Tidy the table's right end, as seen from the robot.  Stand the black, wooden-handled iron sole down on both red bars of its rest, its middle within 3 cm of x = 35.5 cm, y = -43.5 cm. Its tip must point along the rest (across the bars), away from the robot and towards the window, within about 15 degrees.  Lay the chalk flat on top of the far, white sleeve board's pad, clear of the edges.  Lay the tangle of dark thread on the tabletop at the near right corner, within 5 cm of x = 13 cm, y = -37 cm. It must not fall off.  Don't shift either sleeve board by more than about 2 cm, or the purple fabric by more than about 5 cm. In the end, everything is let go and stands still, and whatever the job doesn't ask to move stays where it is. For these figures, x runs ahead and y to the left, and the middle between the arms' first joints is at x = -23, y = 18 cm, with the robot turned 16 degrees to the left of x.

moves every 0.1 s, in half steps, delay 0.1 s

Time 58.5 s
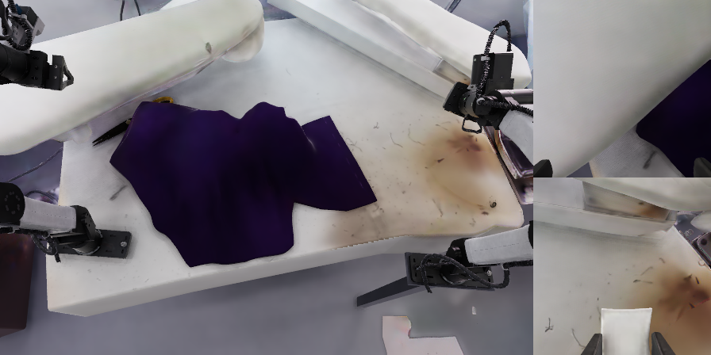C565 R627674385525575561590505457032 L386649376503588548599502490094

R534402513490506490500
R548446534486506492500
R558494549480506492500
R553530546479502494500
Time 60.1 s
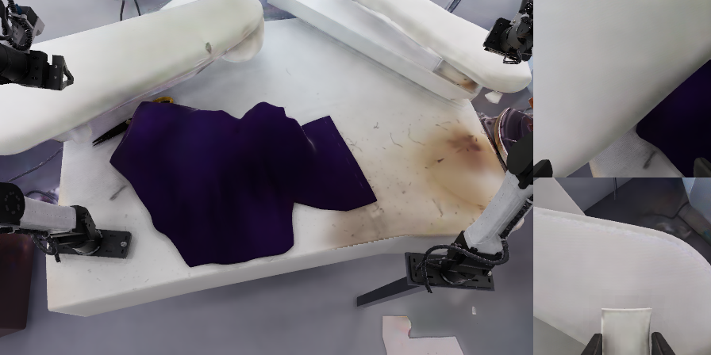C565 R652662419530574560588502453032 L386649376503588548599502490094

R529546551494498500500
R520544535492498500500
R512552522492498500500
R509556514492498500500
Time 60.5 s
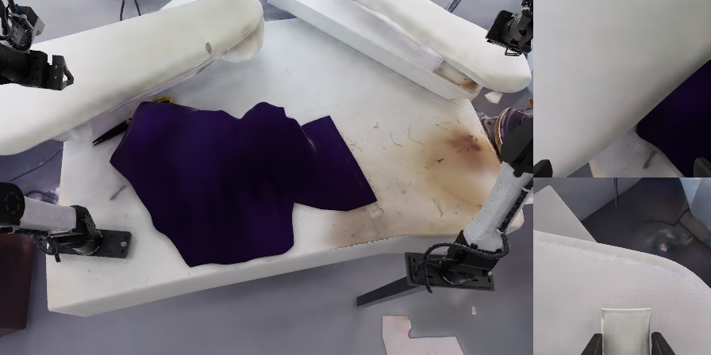C565 R655663423530574561588502453032 L386649376503588548599502490094

R509560514492498500500
R509566514492498500500
R510566515493498499500
R511564518
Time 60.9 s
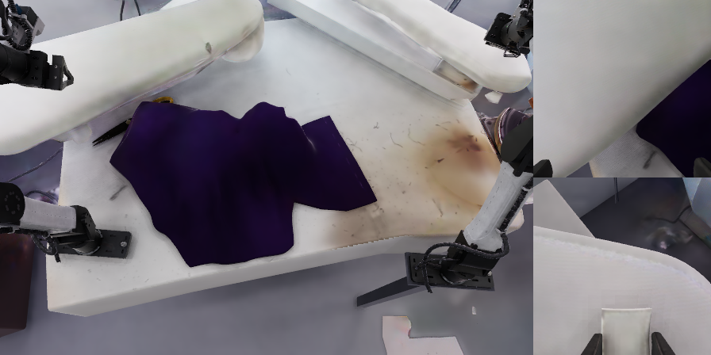C565 R655666423530575559589501454032 L386649376503588548599502490094

R511556518
R511546518
R509538517
R510532515
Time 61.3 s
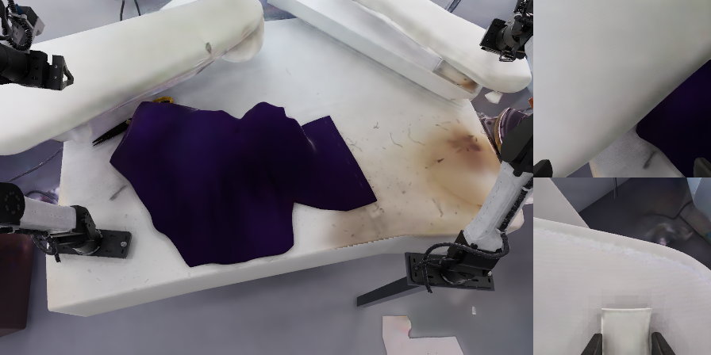C565 R655669423530576558589500454032 L386649376503588548599502490094

R510530515
R509530514
R509532514
R506530511
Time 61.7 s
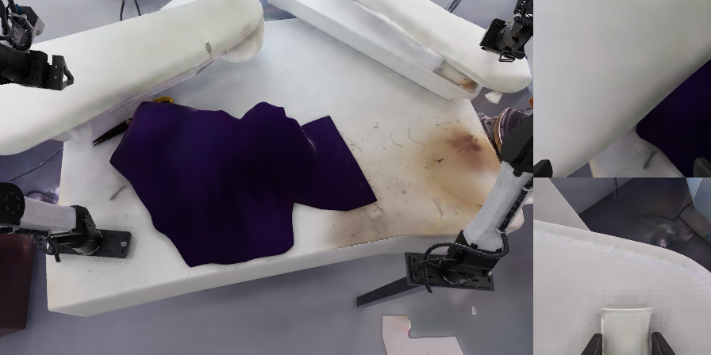C565 R655670424530575559589500454032 L386649376503588548599502490094

R505526510
R502522507
R502518504
R500512500
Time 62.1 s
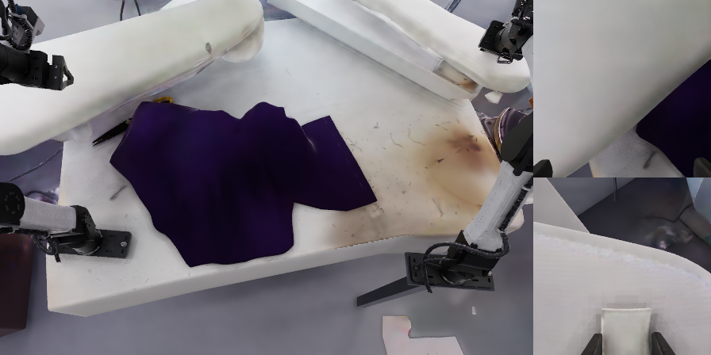C565 R656672425530575558589500454032 L386649376503588548599502490094

R500504500
R499504499
R499504499
R500504497
hold
R499504499
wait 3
R499502499499500501522
R499502499499500501522
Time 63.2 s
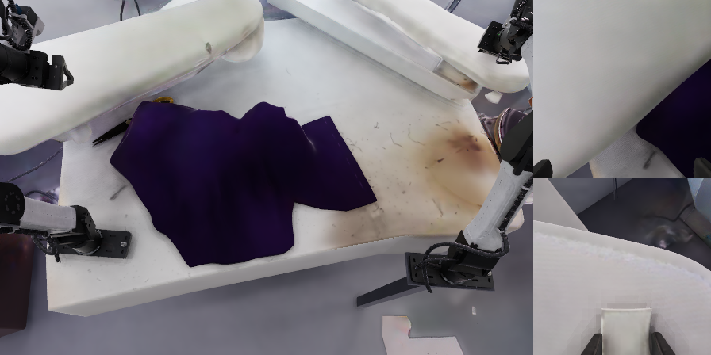C565 R656672426530575559589501455046 L386649376503588548599502490094

R501504496499502501514
R501504496
R501502496
R501502496
R501490493
R498478490
R489450471
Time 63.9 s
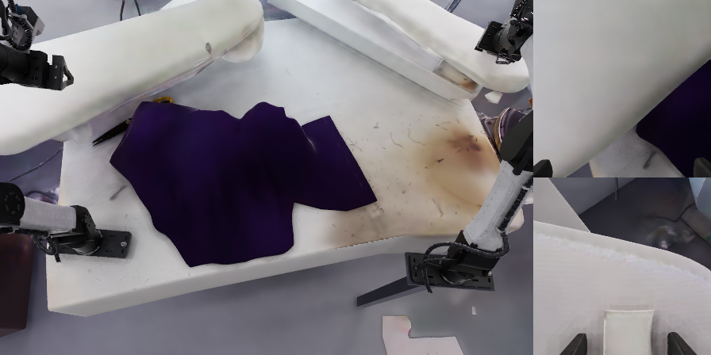C565 R656672425529576558589500455053 L386649376503588548599502490094

R480424454
R465404429
R453382407
R462384418510502498500
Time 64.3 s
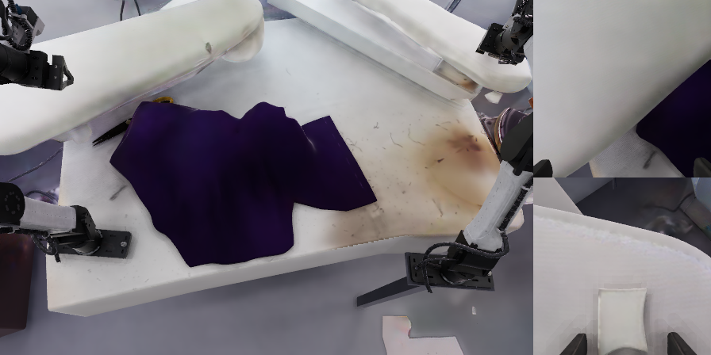C565 R654670419528580553589499454053 L386649376503588548599502490094

R464390431513500495500
R468414443510502495500
R477446457504502496500
R483456468504502496500
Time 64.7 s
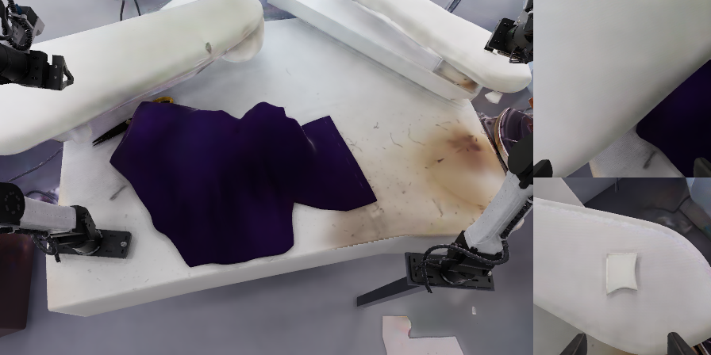C565 R650661411528579555589501455053 L386649376503588548599502490094

R489454476508502494500
R492452479511502494500
R492450479511502494500
R492442482514502494500
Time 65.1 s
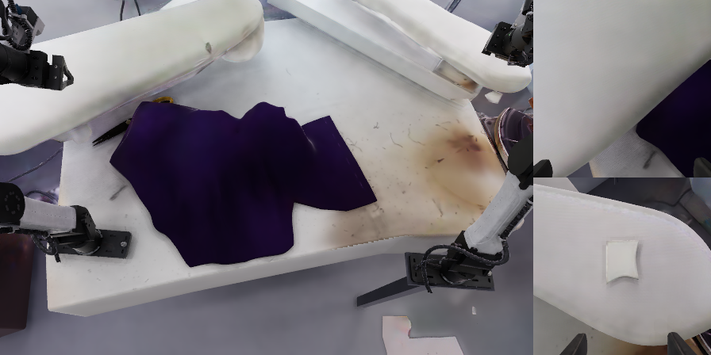C565 R649661410528580554589500455053 L386649376503588548599502490094

R494440486514502494500
R497456492510502495500
R501482499
R502502504
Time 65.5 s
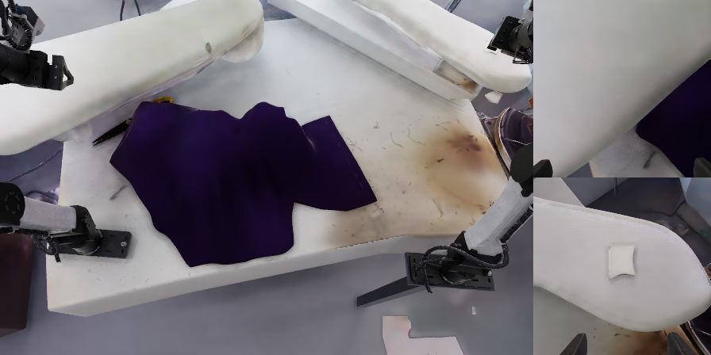C565 R648654408530576558589500454053 L386649376503588548599502490094

R500504506
R500504506
R500504506
R500504506
R500504506
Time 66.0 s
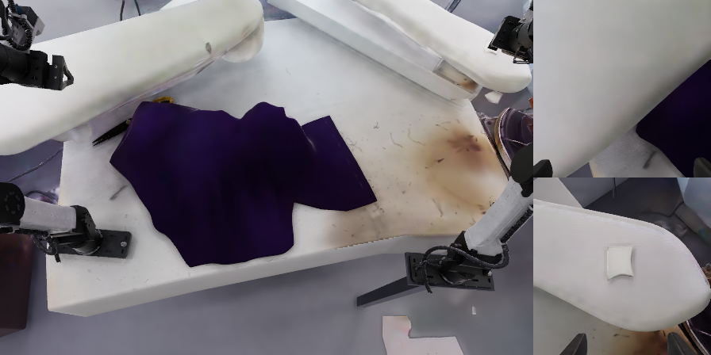C565 R648654408530576558589500454053 L386649376503588548599502490094

R500506506
R499510504
R499512504
R500512503
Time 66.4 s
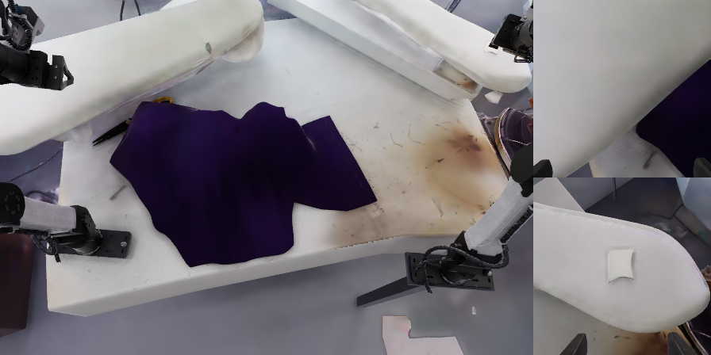C565 R648654408530575558589500454053 L386649376503588548599502490094

R499510501
hold
hold
hold
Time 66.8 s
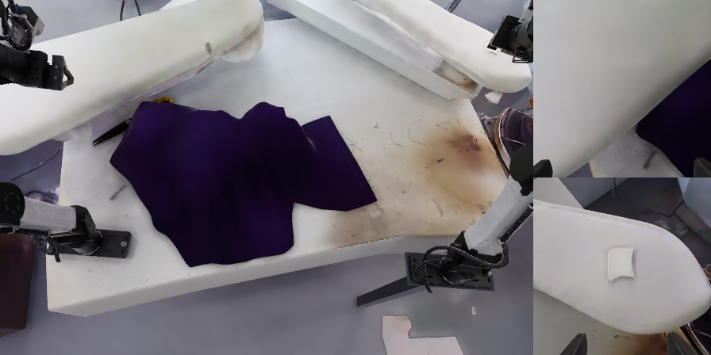C565 R649655408530576558589500454053 L386649376503588548599502490094

hold
hold
hold
hold
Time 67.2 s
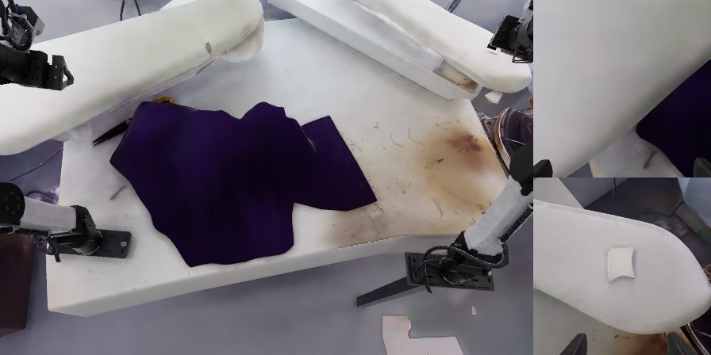C565 R648655408530576558589500454053 L386649376503588548599502490094

hold
hold
hold
hold
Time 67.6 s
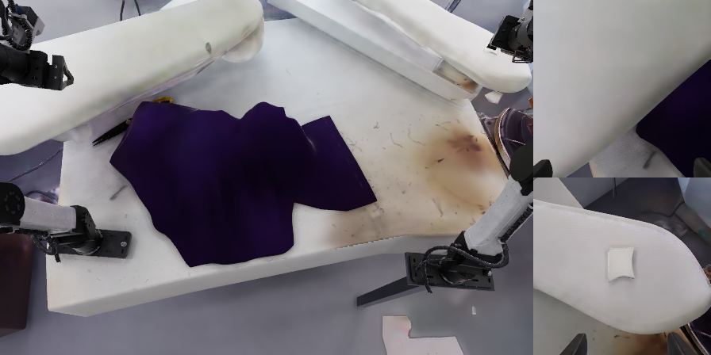C565 R648655408530576558589500454053 L386649376503588548599502490094

hold
hold
hold
hold
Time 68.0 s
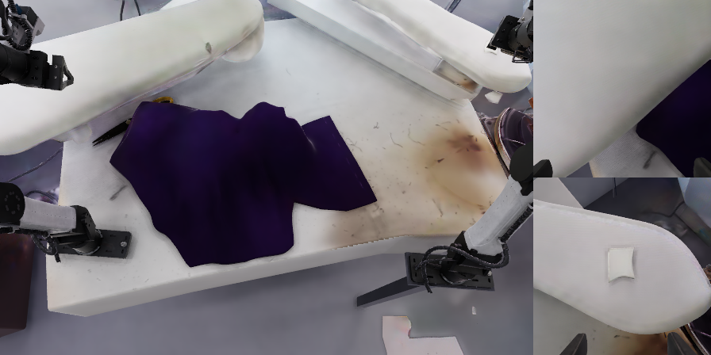C565 R648655408530576558589500454053 L386649376503588548599502490094

done
